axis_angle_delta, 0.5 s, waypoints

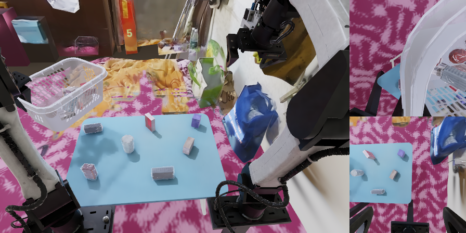R 272 -240 397, 38 5 -92, -1 -100 -5, 94. L 305 397 242, 14 -10 -99, 82 -54 17, 15. Camera -219 15 670, 72 -10 -68, -10 -99 4

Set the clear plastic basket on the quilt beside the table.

right position: -1.9 4.7 -3.3; rotation: 0.31 0.94 -0.14 13.7; gripper: 8.5
left position: 1.0 -11.8 0.3; rotation: 0.00 0.02 -1.00 26.2; gripper: 0.0
